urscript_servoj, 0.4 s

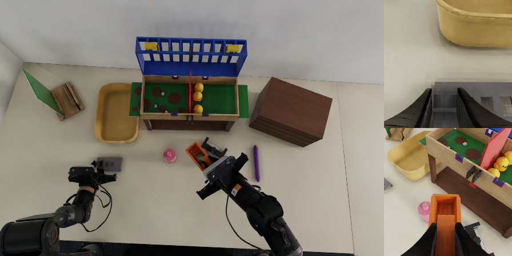R joints 30 73 -61 18 31 -22, 306 -68 281, 57 53 -63, 68 -73 0, 16. L joints 7 105 -12 5 -47 -1, 312 323 32, 77 4 -64, 6 -100 2, 22. Camera 195 -3 1002, 28 -2 -96, 5 -100 3
servoj([0.5298, 1.2746, -1.0603, 0.3161, 0.5442, -0.3925]) # right
rq_move(215) # right
servoj([0.1283, 1.8292, -0.2140, 0.0903, -0.8286, -0.0132]) # left
rq_move(200) # left

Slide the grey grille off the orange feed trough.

rq_move(255) # right
servoj([0.1134, 1.8303, -0.2127, 0.0491, -0.8330, 0.0122]) # left
rq_move(141) # left
